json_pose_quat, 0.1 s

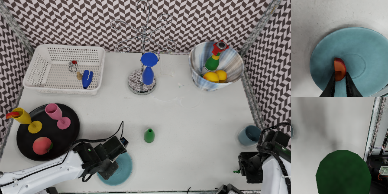R 107 -395 68, -1 -5 -100, -100 0 0, 7. L 143 120 27, 12 -11 -99, -69 -72 -1, 20. Camera -12 4 851, 49 -4 -87, -2 -100 3
{"right": {"position": [0.107, -0.395, 0.068], "rotation": [0.021, 0.707, -0.707, 0.017], "gripper": 0.007}, "left": {"position": [0.143, 0.120, 0.027], "rotation": [0.027, 0.924, -0.372, 0.078], "gripper": 0.020}}

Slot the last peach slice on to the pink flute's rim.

{"right": {"position": [0.106, -0.395, 0.068], "gripper": 0.000}, "left": {"position": [0.143, 0.122, 0.061], "rotation": [0.033, 0.929, -0.357, 0.085], "gripper": 0.018}}
